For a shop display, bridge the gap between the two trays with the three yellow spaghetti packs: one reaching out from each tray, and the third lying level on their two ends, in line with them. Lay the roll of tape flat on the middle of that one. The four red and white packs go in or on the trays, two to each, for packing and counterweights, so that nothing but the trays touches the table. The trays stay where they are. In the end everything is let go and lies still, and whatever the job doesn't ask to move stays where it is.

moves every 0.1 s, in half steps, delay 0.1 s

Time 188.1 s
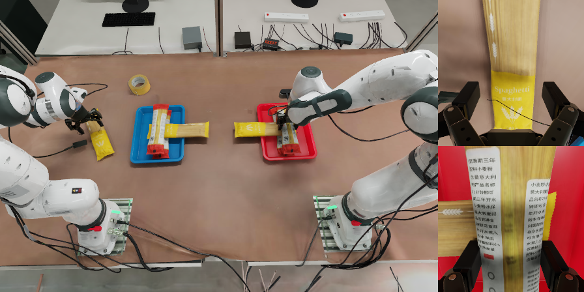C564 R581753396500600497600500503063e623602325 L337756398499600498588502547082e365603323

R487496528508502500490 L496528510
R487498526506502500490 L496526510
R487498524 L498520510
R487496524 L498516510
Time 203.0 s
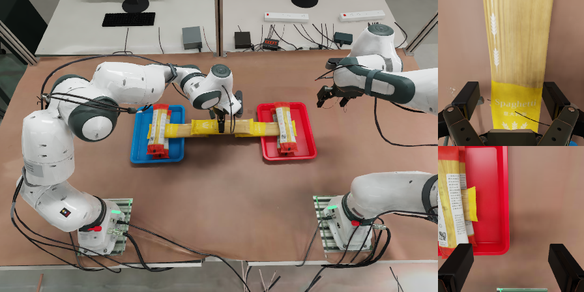C564 R617711399499600500600501502082e632598288 L499745402499600502500502400082e409623340

L351448566492492500468
L337478568490490498468
L337494566490490498469
L345498566492490496485
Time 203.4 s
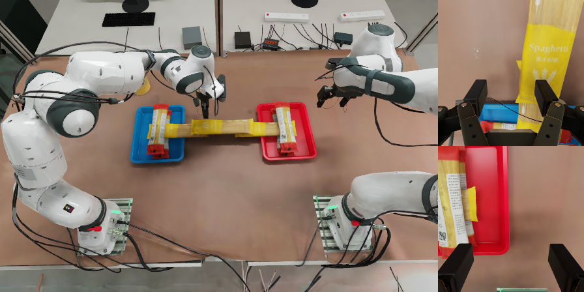C564 R617711399499600500600501502082e632598288 L477736415497600503505503400058e400617338

L353496568494490494500
L359494570496490494500
L359492570496490494500
L361492573496488492500
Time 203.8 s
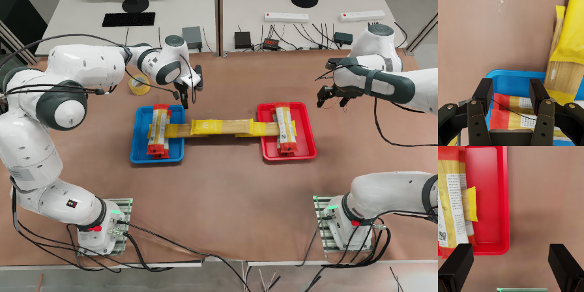C564 R617711399499600500600501502082e632598288 L452737428496600502511502401050e391615340

L363492575496488492500
L363492577496490492500
L365492579496490492500
L369492585496490492500
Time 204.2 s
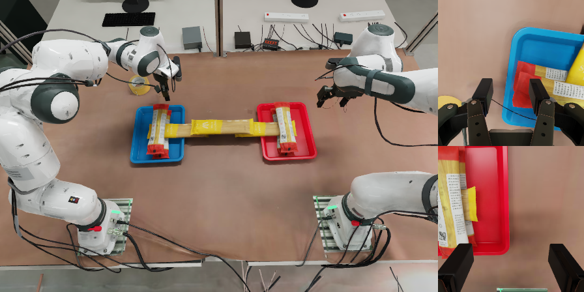C564 R617711399499600500600501502082e632598288 L428737440496600501518502402050e385614342

L370492591496490492500
L372498593494490492500
L382510589494492492500
L395520586494494490500
